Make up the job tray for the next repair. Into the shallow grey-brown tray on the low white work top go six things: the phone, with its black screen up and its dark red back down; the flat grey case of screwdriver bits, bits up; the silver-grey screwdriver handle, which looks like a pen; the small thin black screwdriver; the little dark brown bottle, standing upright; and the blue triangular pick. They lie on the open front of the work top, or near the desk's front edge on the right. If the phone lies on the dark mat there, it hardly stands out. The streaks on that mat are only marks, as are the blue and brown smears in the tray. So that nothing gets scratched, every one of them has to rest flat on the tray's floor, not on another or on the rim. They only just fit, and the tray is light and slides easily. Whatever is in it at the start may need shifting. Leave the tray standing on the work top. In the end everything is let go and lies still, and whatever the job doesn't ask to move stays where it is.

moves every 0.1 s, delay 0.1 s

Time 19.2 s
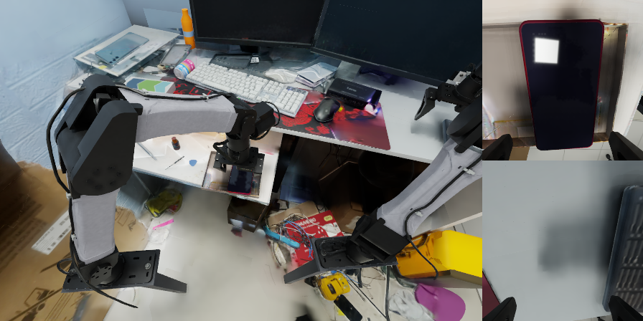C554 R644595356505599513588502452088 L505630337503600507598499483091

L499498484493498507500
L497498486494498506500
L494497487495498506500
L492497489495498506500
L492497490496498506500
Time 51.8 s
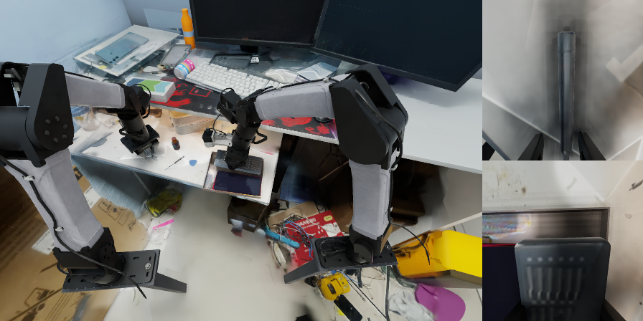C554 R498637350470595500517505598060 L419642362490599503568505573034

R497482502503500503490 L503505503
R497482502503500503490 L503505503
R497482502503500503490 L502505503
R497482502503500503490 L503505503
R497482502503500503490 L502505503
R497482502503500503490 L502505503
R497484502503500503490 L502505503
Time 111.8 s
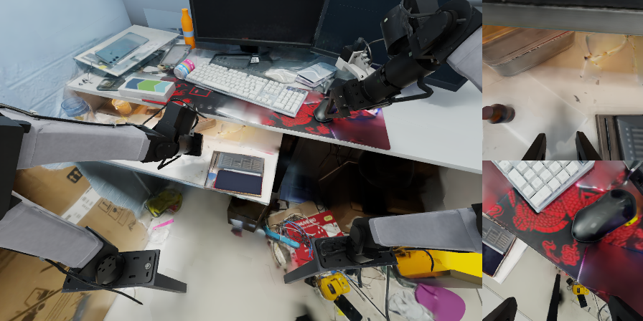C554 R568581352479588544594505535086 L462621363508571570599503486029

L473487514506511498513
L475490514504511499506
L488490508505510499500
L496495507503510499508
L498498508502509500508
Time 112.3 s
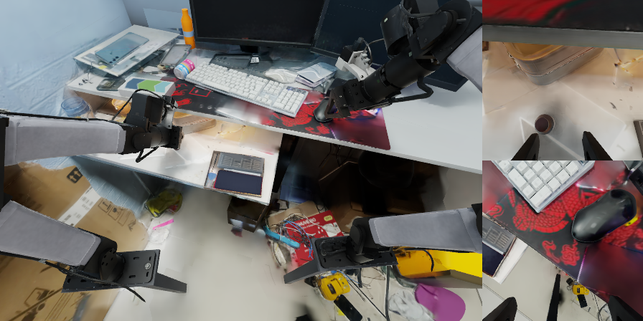C554 R568581352479588544594505535086 L451620368512571570598502481045

L495500510502507500500
L494500512502506500500
L498496512503506500500
L500492512504506499500
L501492511504506499500
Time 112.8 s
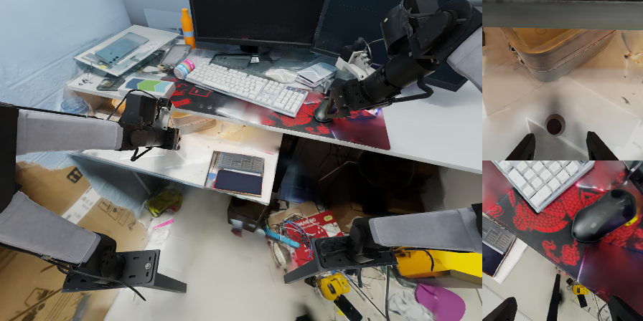C554 R568581352479588544594505535086 L446624369513574566598502478049

L500493511503505499500
L500495511503505500500
L500495509503505500500
L502494507503504500500
L504492506503504500500
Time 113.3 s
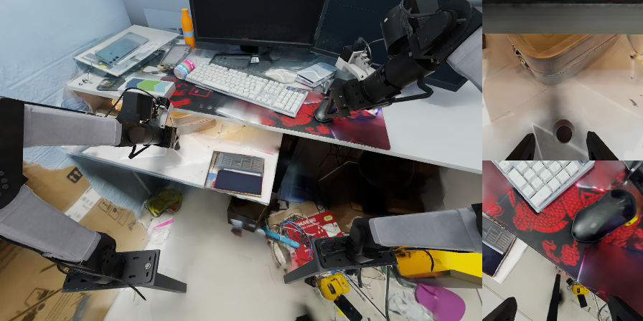C554 R568581352479588544594505535086 L444625371515574565597502477049

L505491506503504500500
L505492505503503499500
L505494503502503499500
L504495503502503499500
L504495503502503500500
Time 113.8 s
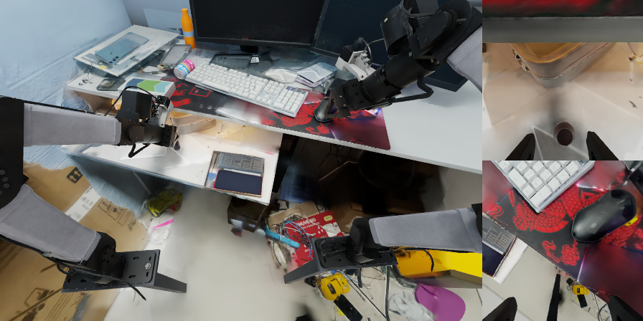C554 R568581352479588544594505535086 L445624372516574566597501475049

L503495503
L501496502
L501498501
hold
hold
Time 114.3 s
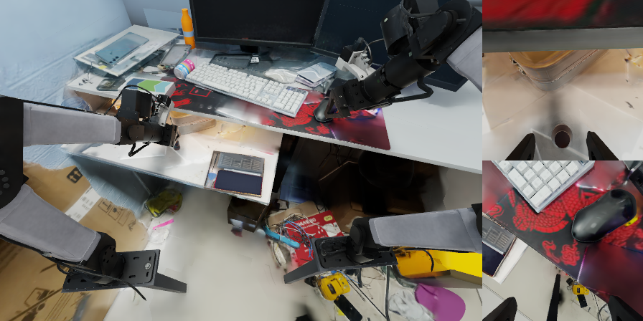C554 R568581352479588544594505535086 L445624373517573566596502473049

hold
L500506500
L500513500501499499500
L500519500
L500525497
L500523494
L500519495
L500517496
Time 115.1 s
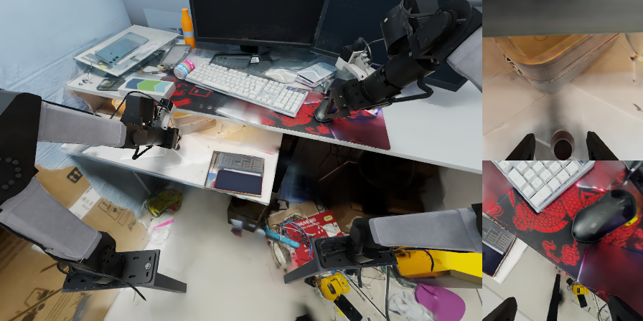C554 R568581352479588544594505535086 L446628374517572567596502473049

L500518495
L499520493
L499517492
L499516493
L499517493
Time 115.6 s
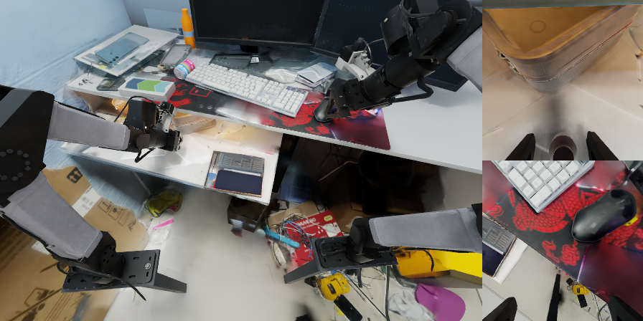C554 R568581352479588544594505535086 L446631374518571568596502473049

L499517492
L499515492
L499512492
L499510492
L499511492
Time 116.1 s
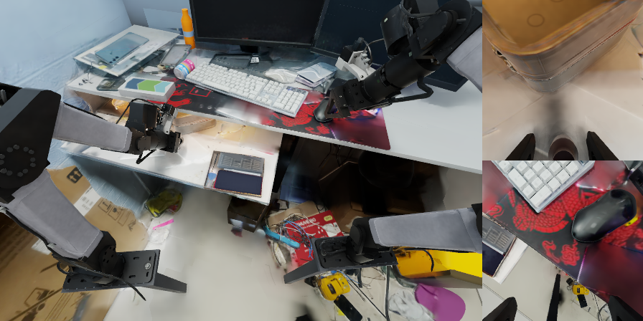C554 R568581352479588544594505535086 L446633375518571568596502473049

L499512491
L499510493
L500506496
hold
hold
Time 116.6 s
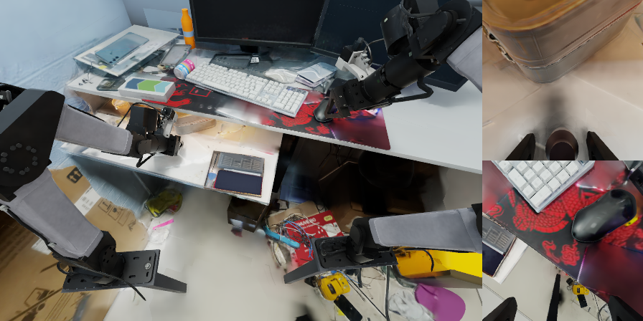C554 R568581352479588544594505535086 L445635373517572567596502473049

hold
hold
hold
L499500499501499501460
L499500499501499501460
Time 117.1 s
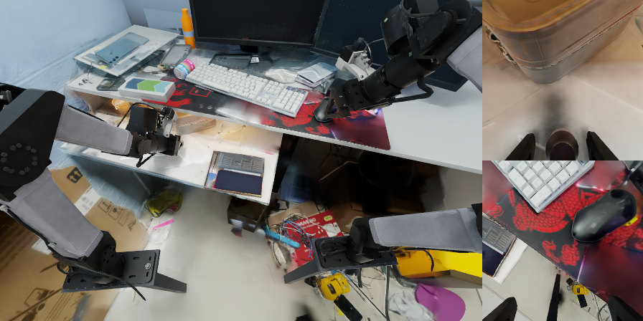C554 R568581352479588544594505535086 L445635373517572567597501474030

L498500500501499501471
L499500500500499501476
L499500500500499501476
L499499500500500501476
L500495500
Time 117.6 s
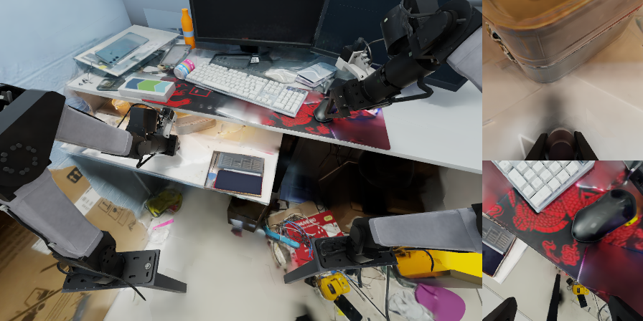C554 R568581352479588544594505535086 L445635373517572568597501474025

L500490500
L500485500
L500480499
L509470490507501498490
L520460483516501496490
L529461475517502495490
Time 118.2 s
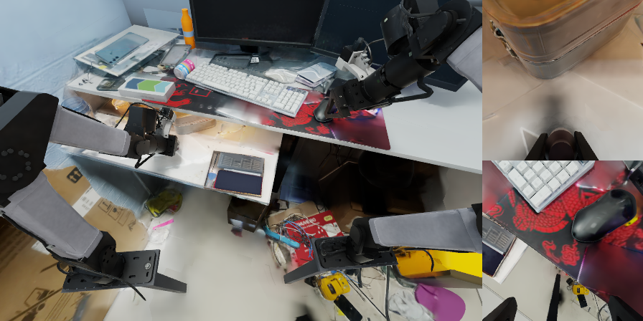C554 R568581352479588544594505535086 L446633368517571569597502474025

L533465476516501495490
L531467481515500495490
L519472491512498496490
L518478489508497497490
L521483486504497498490
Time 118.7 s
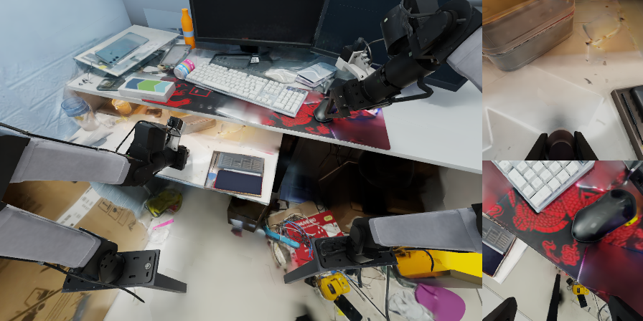C554 R568581352479588544594505535086 L458627357521563575596502471025

L528487476502499499490
L518490482
L514496480498497500490
L515500476495496502490
L520501471494497502490
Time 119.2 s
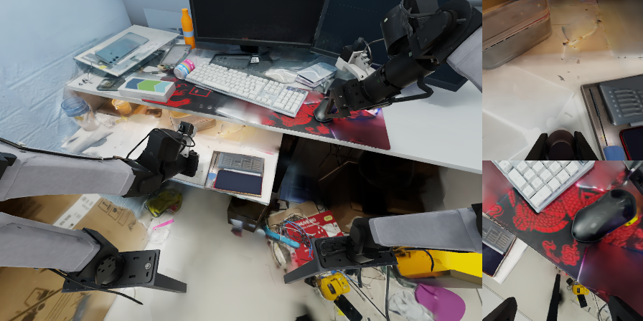C554 R568581352479588544594505535086 L469627348523564573595502469025

L516497478496498501490
L510494485497496501490
L510491489498496500490
L513489490499497499490
L514486494500497499490
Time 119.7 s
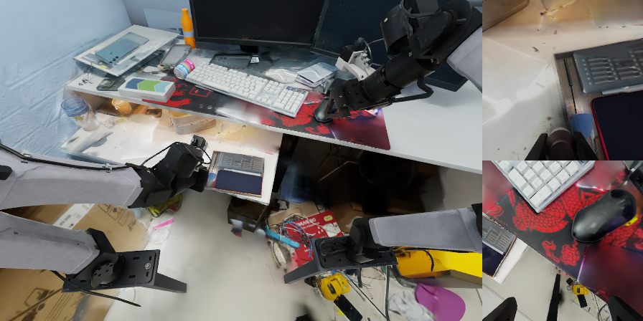C554 R568581352479588544594505535086 L475631338521571567594503467025

L511486497501497499490
L510486498501497499490
L508488498
L508489498
L509489499501498499490
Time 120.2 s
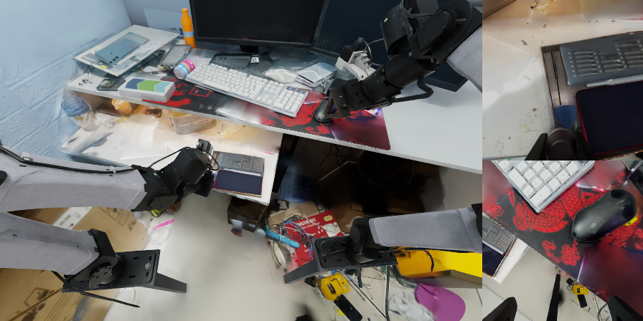C554 R568581352479588544594505535086 L478631335520572567595503468025

L509489499500499499490
L508489501
L505490503
L504490503
L504490504
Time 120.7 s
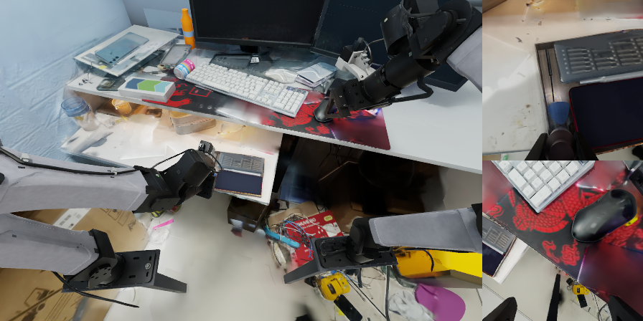C554 R568581352479588544594505535086 L479631334520573566595502468025

L504490504
L505489504
L504491504
L502494502
L500497501
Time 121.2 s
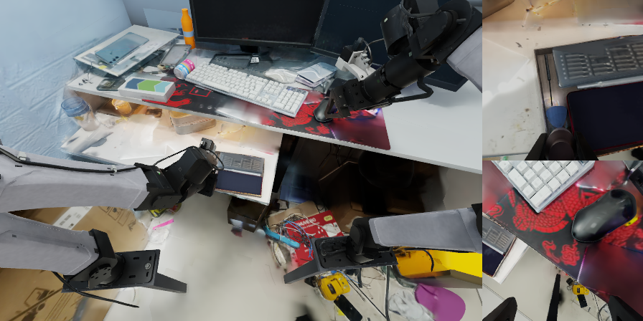C554 R568581352479588544594505535086 L481629335520572566595502469025

L500498500
L501497500
L501497501
L501497501
L501497501
L501497501
L501497501
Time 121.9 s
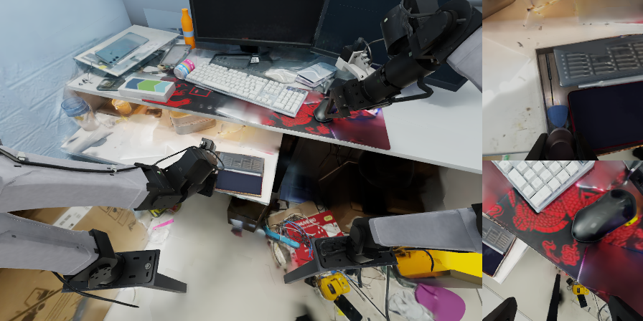C554 R568581352479588544594505535086 L480629335520572566595503469025

hold
hold
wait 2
L501502496500500501490
L501504493
L501504493500499502490
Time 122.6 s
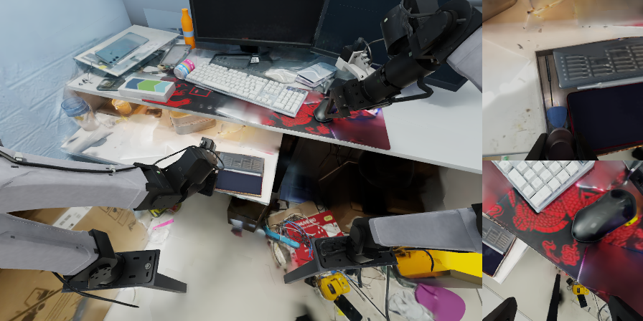C554 R568581352479588544594505535086 L481628334520572567595502469025

L499506495
L496508497
L496509498
L496511498
L496514498
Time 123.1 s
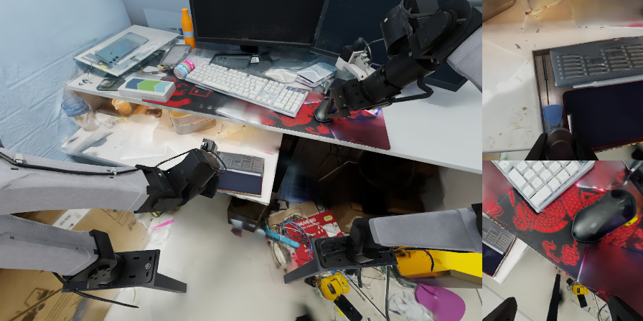C554 R568581352479588544594505535086 L482628334520571568595502470025

L496517498
L497518498
L496517497
L495516497
L494515496
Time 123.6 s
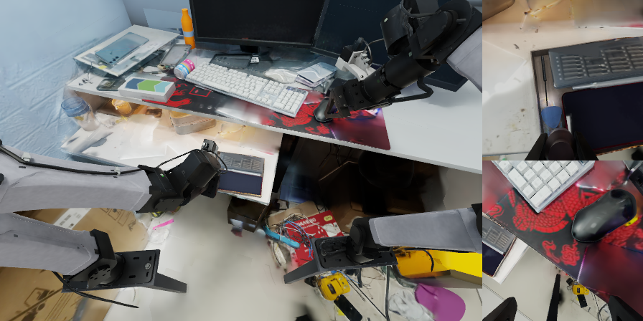C554 R568581352479588544594505535086 L482629334520571568595502470025

L494515496
L494516496499500503490
L494514496
L496509497
L499502499
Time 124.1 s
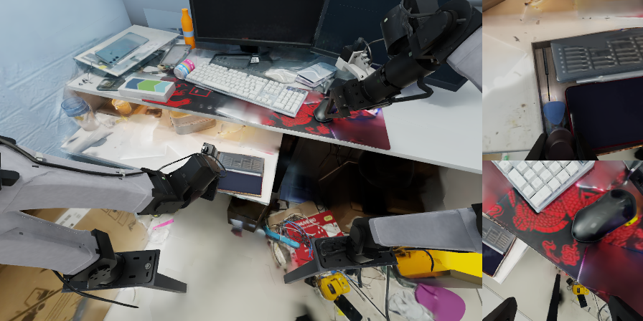C554 R568581352479588544594505535086 L481632333518572567595504470025

hold
hold
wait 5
L499500499
L497500499501500500490
L497501499
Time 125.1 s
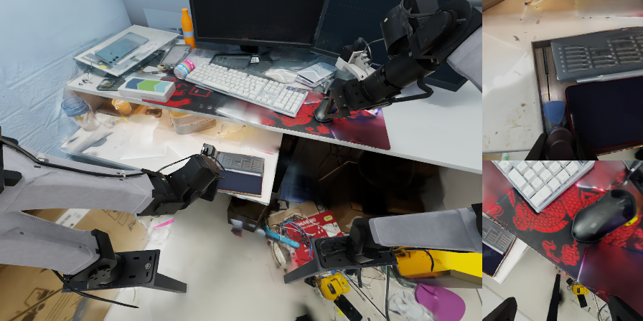C554 R568581352479588544594505535086 L481632333518571568595504470025

L497501499
L499501500
L499503500
L500504500
L500506501
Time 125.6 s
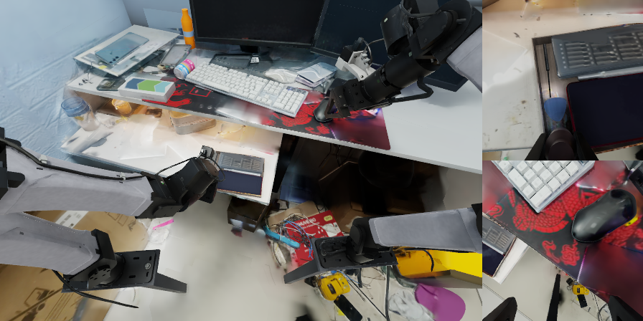C554 R568581352479588544594505535086 L480634332519571568595504470025

L499504501
L500502501
hold
hold
L499500501500499500515
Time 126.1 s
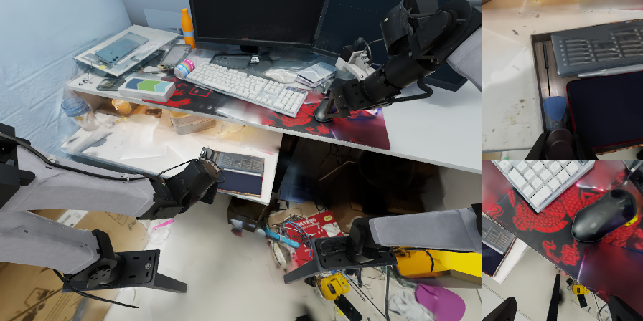C554 R568581352479588544594505535086 L480635332519571568595504470025

L499500501500499500515
L500500501500499500513
hold
L500494500
L501486500
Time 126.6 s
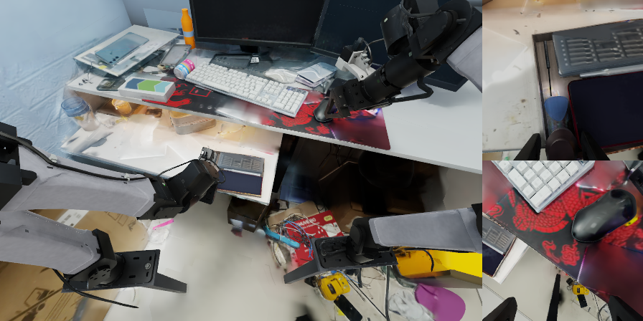C554 R568581352479588544594505535086 L480635332518571568595505470039

L501480500
L502473501
L502466496501500498505
L499463489501500498505
L495463482500500500506
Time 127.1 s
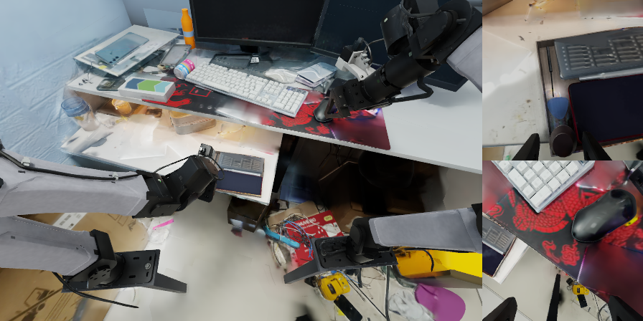C554 R568581352479588544594505535086 L480628331519570569595504470043

L493464480
L488463488495499502511
L483461497491498504509
L481459502488498505519
L481460502485500506515
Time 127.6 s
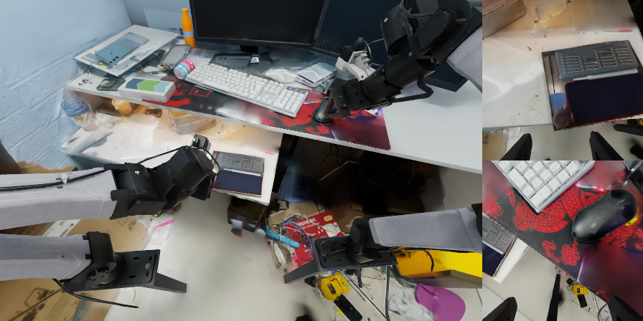C554 R568581352479588544594505535086 L478613329517572568596503472062

L484476495486503506507
L489490490489505505500
L492500487492505504500
L495499489494505502500
L497495493496504501500
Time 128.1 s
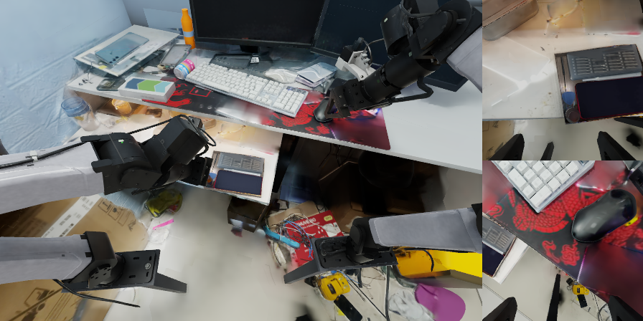C554 R568581352479588544594505535086 L474609329513578561596505473070

L498494494497504500500
L499492497499503499500
L501491499
L502493500
L502497501
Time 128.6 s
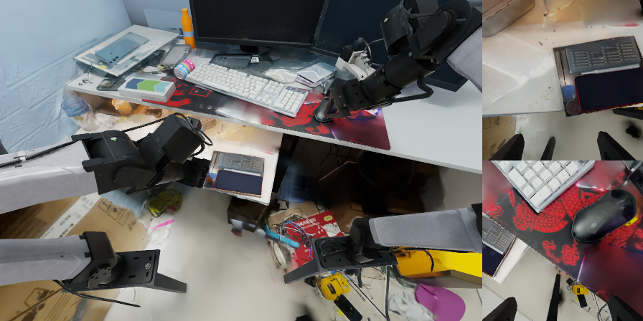C554 R568581352479588544594505535086 L474607328515580558595504469070

hold
hold
hold
hold
hold
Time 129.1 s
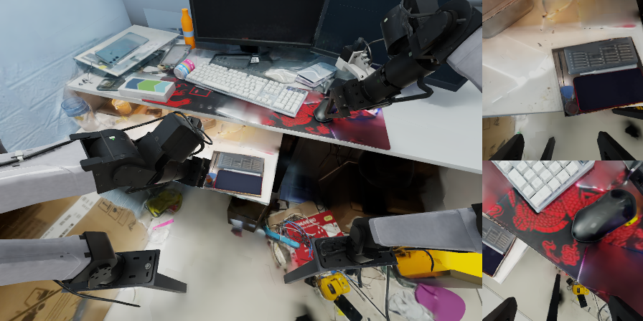C554 R568581352479588544594505535086 L474607328516580558595504469070

hold
hold
hold
hold
hold
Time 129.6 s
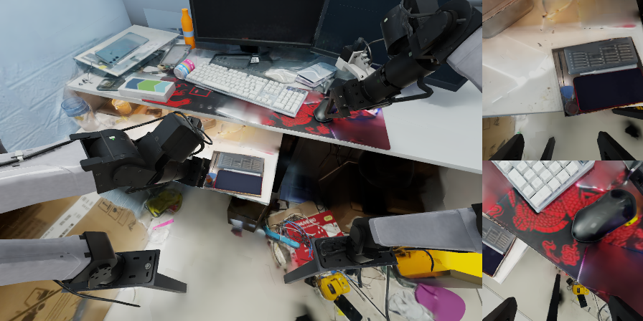C554 R568581352479588544594505535086 L474607328516580558595504469070

hold
hold
hold
hold
hold
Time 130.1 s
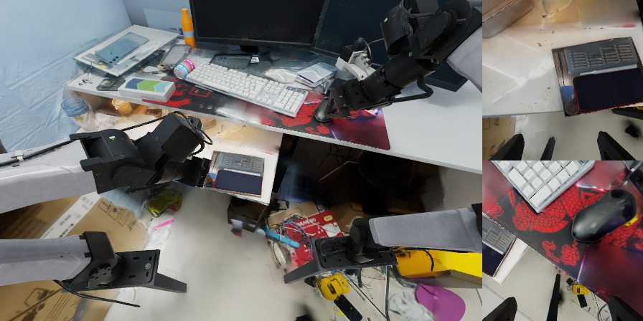C554 R568581352479588544594505535086 L474607328516580558595504469070

done
